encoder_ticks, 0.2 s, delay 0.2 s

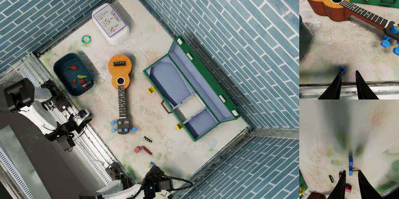R joints -31 66 35 -47 -10 45, 186 -383 49, 25 5 -97, -94 -24 -25, 27. L joints -101 92 43 -48 -46 -106, 77 74 51, 72 -6 -69, 0 -100 8, 31. Camera 307 -181 1269, 8 10 -99, 77 -64 0
1692,2803,2442,1516,1935,2565,27,895,3100,2538,1504,1528,836,31

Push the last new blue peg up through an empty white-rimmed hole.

1692,2792,2447,1524,1932,2565,26,895,3105,2534,1461,1540,838,31
